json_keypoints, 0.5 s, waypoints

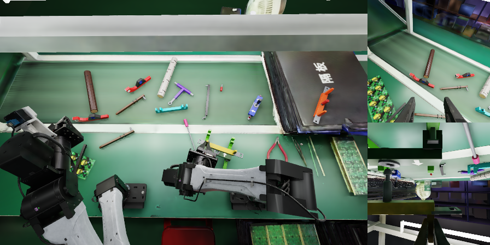R 176 -73 134, 83 -30 -48, 34 94 -1, 8. L 185 374 324, 80 45 -40, 53 -84 13, 39. Camera 3 5 773, 38 2 -92, 1 -100 -2
{"right": {"points": [77.4, -36.7, 191.0, 171.7, -86.0, 133.7, 181.3, -59.2, 133.5]}, "left": {"points": [88.6, 319.8, 372.0, 200.4, 349.1, 328.2, 169.1, 398.3, 320.7]}}

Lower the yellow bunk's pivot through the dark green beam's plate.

{"right": {"points": [77.5, -35.3, 180.0, 173.1, -80.2, 122.2, 179.9, -61.4, 122.3]}, "left": {"points": [88.6, 319.9, 372.0, 200.5, 348.9, 328.2, 168.9, 398.6, 320.6]}}
